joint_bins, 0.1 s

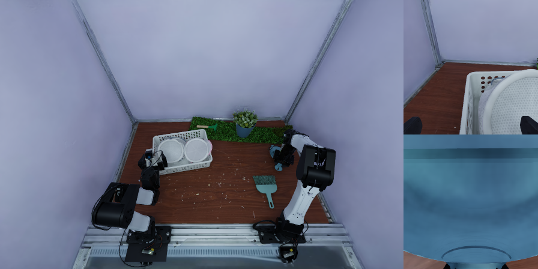R joints -15 115 80 -57 0 11, 347 -395 22, -2 1 -100, -43 -90 0, 30. L joints -6 84 10 71 -18 2, 351 322 141, 98 21 -6, 21 -98 -5, 93. Camera -140 35 881, 65 2 -76, 0 -100 -3

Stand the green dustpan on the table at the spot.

132 118 125 120 128 132 64 128 128 128 128 128 128 255
